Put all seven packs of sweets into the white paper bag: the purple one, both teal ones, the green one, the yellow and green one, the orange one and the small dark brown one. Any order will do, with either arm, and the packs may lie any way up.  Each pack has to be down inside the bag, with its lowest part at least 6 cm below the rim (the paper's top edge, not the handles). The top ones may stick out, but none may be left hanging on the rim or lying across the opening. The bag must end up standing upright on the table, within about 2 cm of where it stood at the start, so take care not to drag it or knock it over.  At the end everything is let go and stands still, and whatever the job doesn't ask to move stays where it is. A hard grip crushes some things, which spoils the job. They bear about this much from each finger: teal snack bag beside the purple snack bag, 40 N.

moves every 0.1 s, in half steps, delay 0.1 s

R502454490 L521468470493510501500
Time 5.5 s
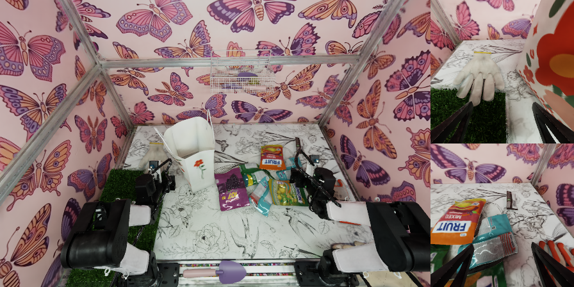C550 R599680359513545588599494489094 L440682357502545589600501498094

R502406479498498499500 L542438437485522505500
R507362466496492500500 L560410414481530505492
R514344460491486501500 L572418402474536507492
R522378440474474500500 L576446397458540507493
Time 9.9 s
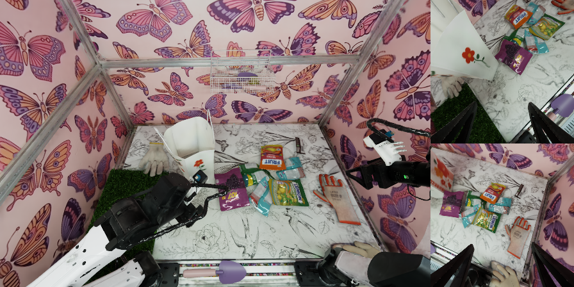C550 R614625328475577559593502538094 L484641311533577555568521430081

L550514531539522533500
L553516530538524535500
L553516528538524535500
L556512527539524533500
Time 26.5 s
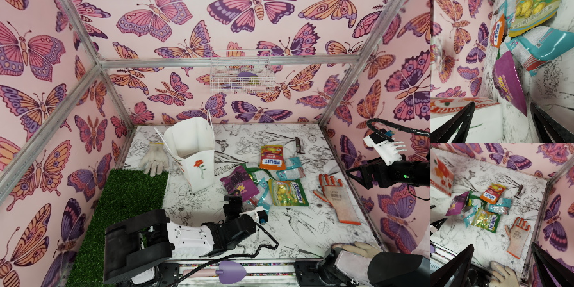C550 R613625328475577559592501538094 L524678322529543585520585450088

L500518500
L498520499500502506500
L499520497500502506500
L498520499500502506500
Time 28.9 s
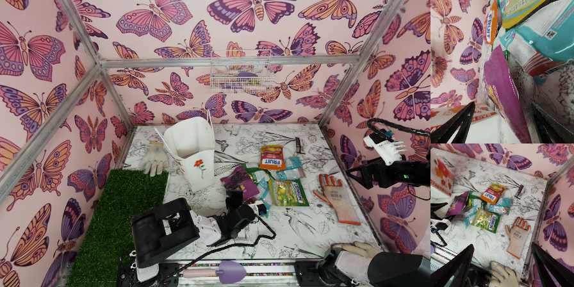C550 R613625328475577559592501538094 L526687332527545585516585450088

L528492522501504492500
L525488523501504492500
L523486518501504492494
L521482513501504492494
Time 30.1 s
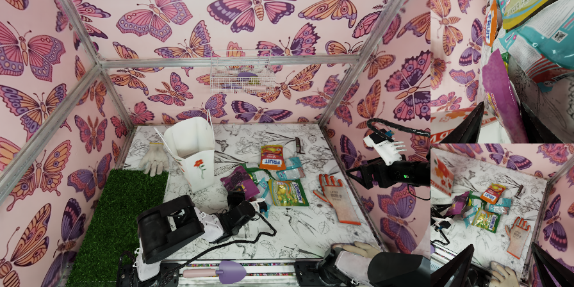C550 R613625328475577559592501538094 L527688335528545585516585450056

L516486509500502494489
L512488507500502494489
L510490506500502496489
L509492506500502496489
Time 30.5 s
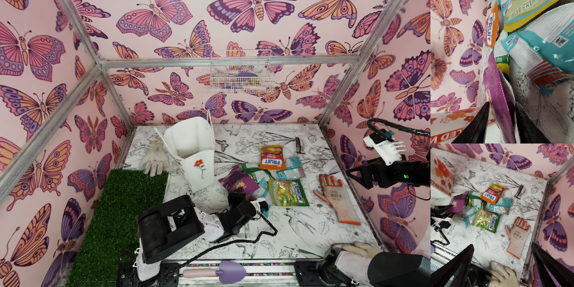C550 R613625328475577559592501538094 L528687335529544585516585450039

L509490506500502496489
L509490506500502496489
L509490506500502496489
L509490506500500496489
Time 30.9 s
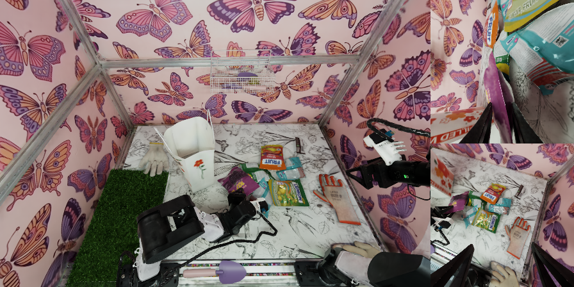C550 R613625328475577559592501538094 L528687335529544585516585450029

L509490506500502496489
L509492504500502496489
L509492504500502496494
L509490504500502496494
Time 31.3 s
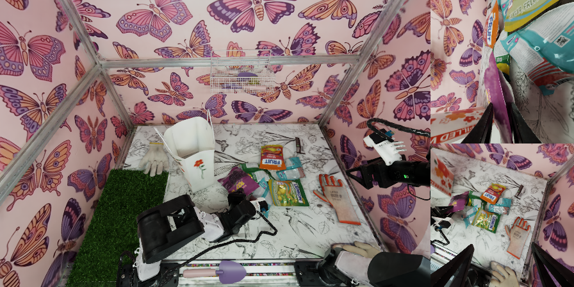C550 R613625328475577559592501538094 L528687335529545585516585450028

L509492504500502496494
L509492504500502496504
L509492504
L509490504
L509492504
L509492504
L510492502
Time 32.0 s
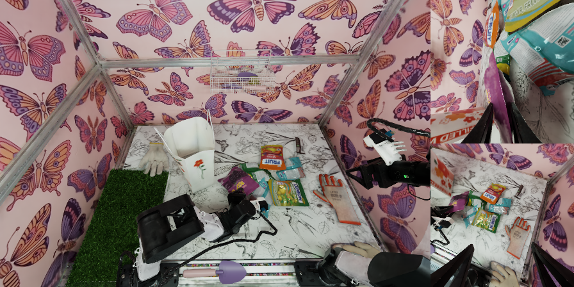C550 R613625328475577559592501538094 L528687336529545585517585450028

L508492501
L508492501
L508492501
L508492501
L507492503
L508492501
L508492501
L506494500
L506494500
L506494500
L506494500
L506494500
L504494500
L504496500
L503496499
L503496499
L503496499
L503496499
L503482499
L503468499
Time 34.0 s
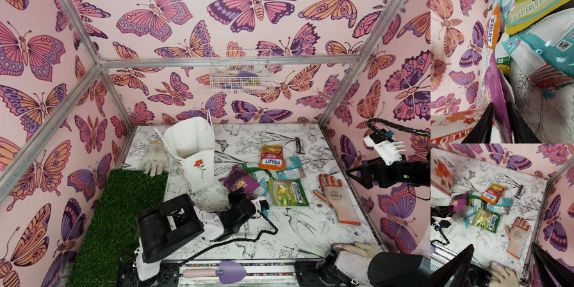C550 R613625328475577559592501538094 L529687336530545584517585449028

L503444493500496496500
L506420485499494491500
L506402481499490487500
L501400477499488487500
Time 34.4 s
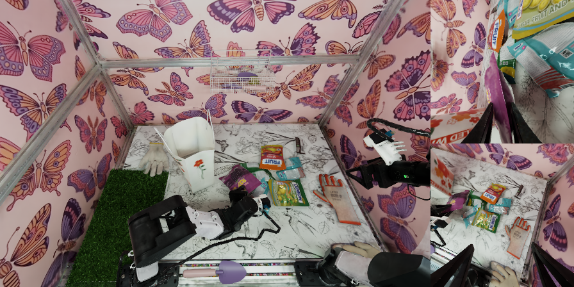C550 R613625328475577559592501538094 L531677335532545584520583448028

L493402474497484490500
L484406474497482492500
L481402473495478491500
L477398471494476489500
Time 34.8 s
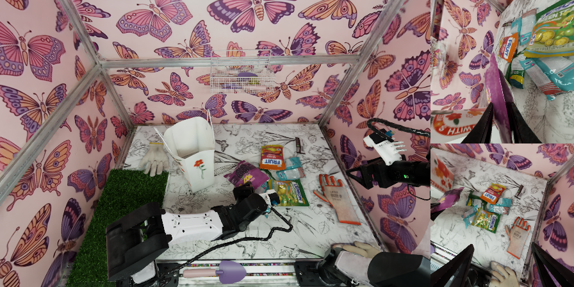C550 R613625328475577559592501538094 L534661330533544583528580447027

L470390468493474486500
L463386468491472484500
L451380467488468480500
L442376466486464475500
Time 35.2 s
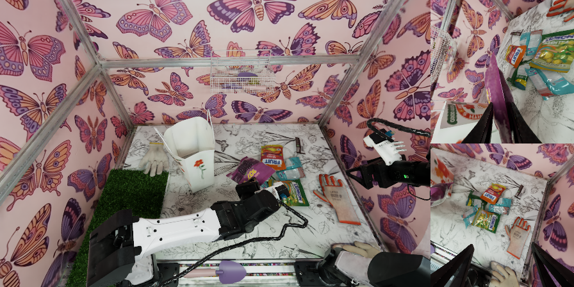C550 R613625328475577559592501538094 L535645326533544583540574445027

L444418478489470485500
L449464488495478496500
L456504497497484507500
L466514499500488511500
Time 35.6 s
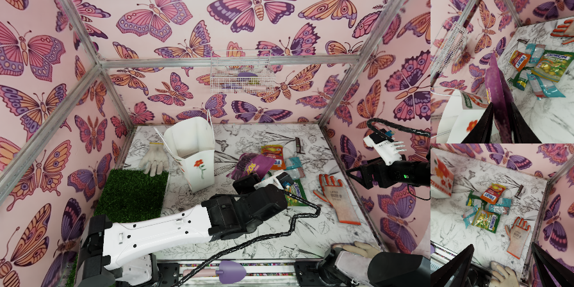C550 R613625328475577559592501538094 L532630322531546583554564445027

L471506501503488508500
L478500502504490506500
L479498504507490505500
L479496504507490505500
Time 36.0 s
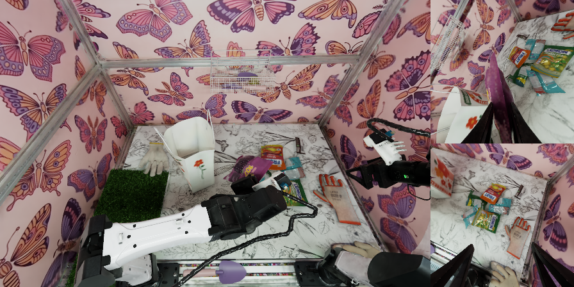C550 R613625328475577559592501538094 L531632322529548583553564444027

L481496505507490505500
L481496505507490505500
L481496505507490505500
L481496505507490505500
L481496505507490505500
L481494505507492505500
L481494505507492505500
L483496504507492505500
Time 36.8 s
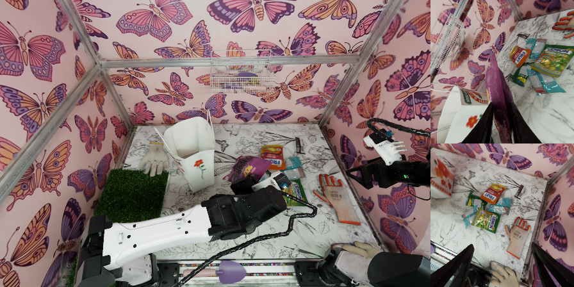C550 R613625328475577559592501538094 L530632322528548583553564445027

L483496504507492505500
L483496504507494505500
L486496503505494504500
L486496503505494504500
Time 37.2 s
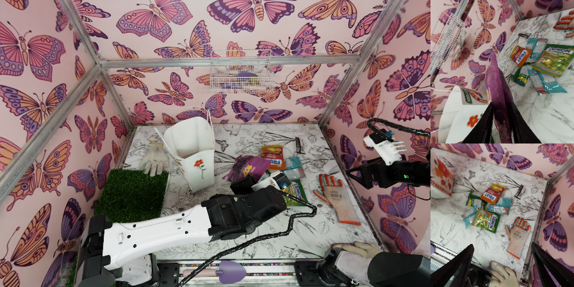C550 R613625328475577559592501538094 L530632322528548583553565445027

L486496503505494504500
L486496503506494502500
L486496503506494502500
L486496503506494502500
L486496503506494502500
L475468497500488494500
L467442491495484485500
L463418485492480477500
L454402486490478470500
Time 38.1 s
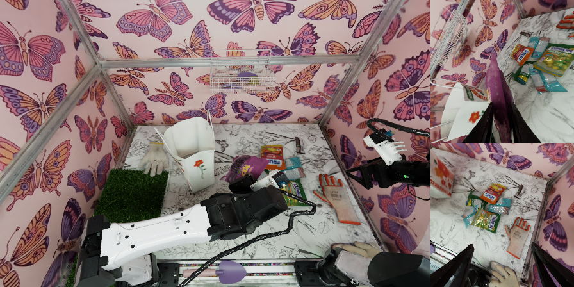C550 R613625328475577559592501538094 L528627321526548584559561447027

L443408486487476469500
L442432490486478477500
L438442494484478476500
L436446498482478475500
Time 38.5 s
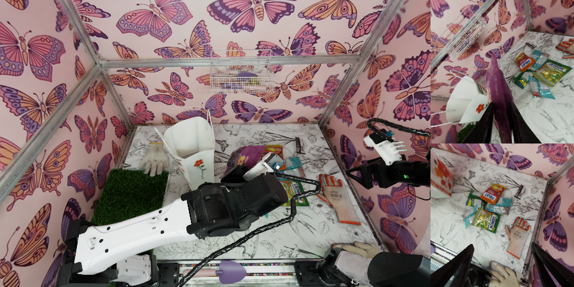C550 R613625328475577559592501538094 L522611320526548584574546451027

L442454500482480480500
L438452510482480475500
L435454513480480475500
L441464513481484477500
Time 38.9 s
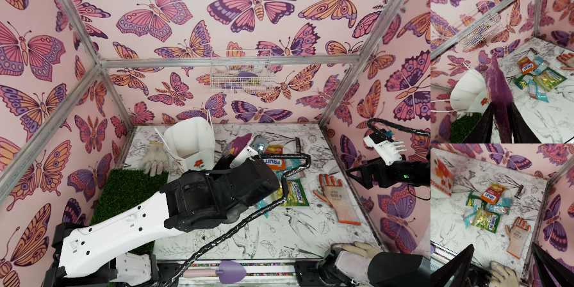C550 R613625328475577559592501538094 L515603321523549584584534457027

L441464519481484477500
L440468526481486477500
L440470532481486477500
R492508499498508506500 L441474539481488477500
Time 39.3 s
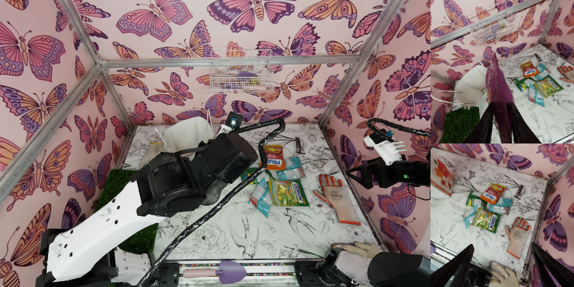C550 R613625328475577559592501538094 L505594326521551583592519466027

R486516499497516514500 L448478544482490480500
R478524496495522517500 L453480548482492480500
R484520496496520516500 L478494534484498487500
R486518499496522516500 L485504542483500489500
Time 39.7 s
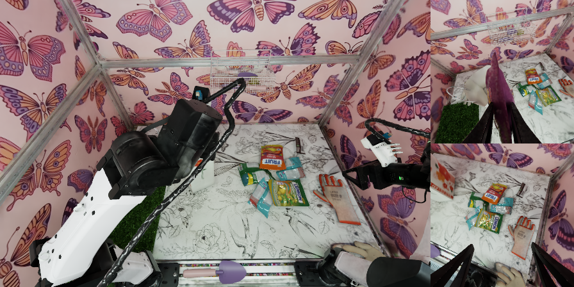C550 R611627327474576559594507533094 L492587335518552584597505476027

R488520502497526518500 L484508550481500488500
R482526501496528522500 L473502567482496486500
R488518502496524516500 L483502549487500488500
R488518504498524516500 L490512548485502490500
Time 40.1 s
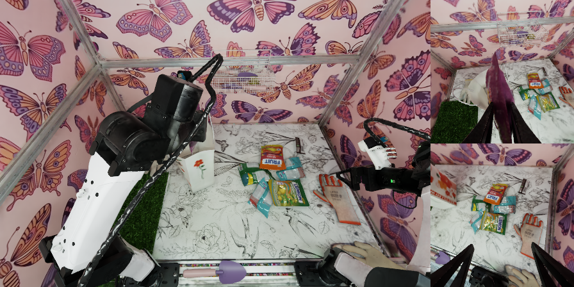C550 R608630326473576560596516523094 L486585344515555582599497484027

R488522504497528518500 L489522554482502491500
R485530500494530521500 L484522573483496489500
R484528502493534523495 L487548577478494491500
R485528505495536524495 L497566566473496491500
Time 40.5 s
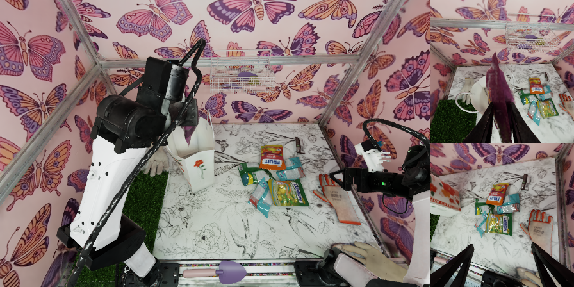C550 R604634326472574561596526513093 L480585354513558580599491491027

R490528504494534521500 L504570553473498491500
R490528504494536519500 L511576543476496490500
R491528507494538519500 L514582534478496491500
R491528505494536519500 L517580528480496490500
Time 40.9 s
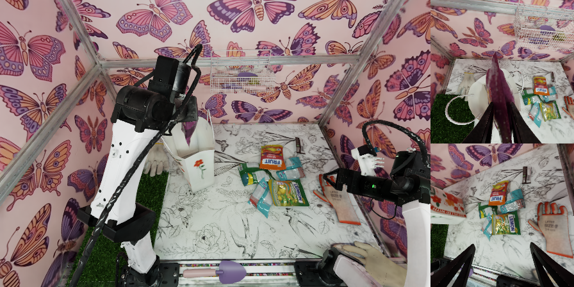C550 R599638325471573562593538498090 L478596363509569572599489498026

R493528506496538520500 L516574526485494490500
R493530508496540522500 L514562525492494488500
R493526508497536518500 L512548520496494488500
R492528510496540522500 L512550518496494488500
